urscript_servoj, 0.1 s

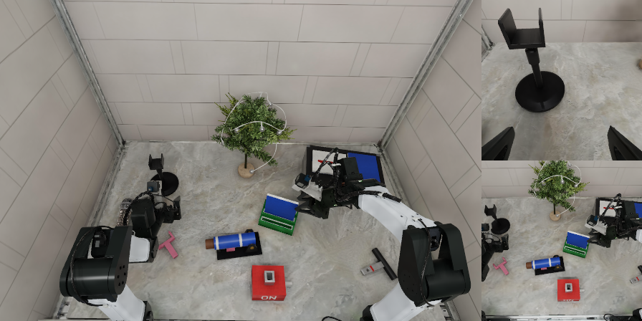R joints 9 94 64 -33 -41 -54, 351 -143 143, 24 68 -69, -95 31 -2, 39. L joints 3 94 22 50 5 1, 397 307 92, 93 -5 -37, -4 -100 2, 96. Camera -129 54 922, 65 -1 -76, 0 -100 1
servoj([0.1515, 1.6361, 1.1100, -0.5739, -0.7099, -0.9346]) # right
rq_move(151) # right
servoj([0.0589, 1.6349, 0.3844, 0.8720, 0.0827, 0.0109]) # left
rq_move(0) # left

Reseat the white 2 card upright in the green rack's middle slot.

servoj([0.1874, 1.6754, 1.0640, -0.4604, -0.6743, -0.8717]) # right
rq_move(152) # right
